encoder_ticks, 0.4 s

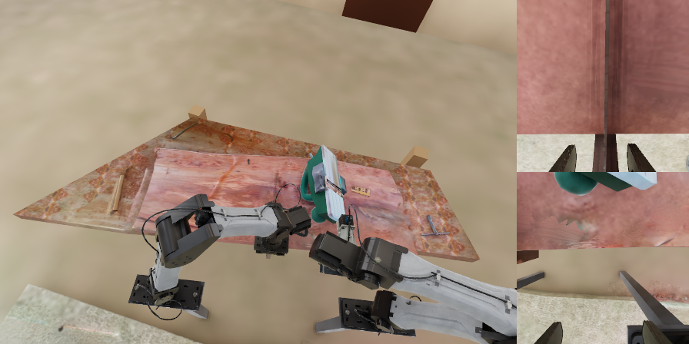R joints 70 62 53 -73 20 69, 118 -163 137, 37 0 -93, -1 -100 0, 62. L joints -62 111 71 -51 0 -62, 160 16 7, -1 2 -100, 0 -100 -2, 40. Camera -98 45 872, 54 4 -84, 10 -99 2
2841,2757,2646,1221,2280,2830,62,1346,3308,2853,1467,2047,1346,40

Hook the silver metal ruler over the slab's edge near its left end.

2841,2757,2646,1221,2280,2830,62,1346,3308,2853,1469,2048,1347,0
